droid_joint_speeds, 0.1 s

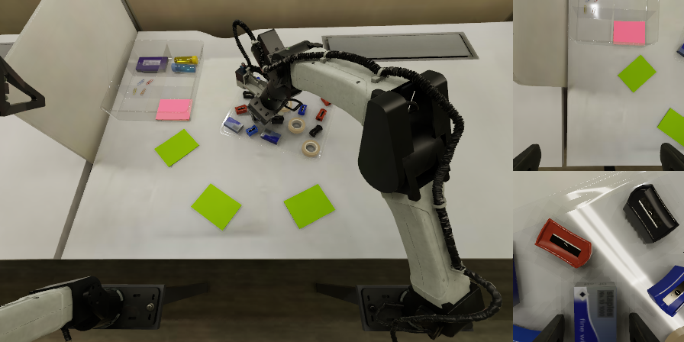R joints 30 144 123 -48 -7 -18, 483 -7 17, 24 29 -93, 75 -66 -1, 50. L joints 12 77 99 -84 6 11, 278 354 308, 48 0 -88, 0 -100 0, 94. Camera 59 -7 541, 42 2 -91, 0 -100 -3

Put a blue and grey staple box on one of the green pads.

[-0.01, -0.09, 0.00, 0.02, -0.03, -0.02, 0.48, 0.00, 0.00, 0.00, 0.00, 0.00, 0.00, 0.00]
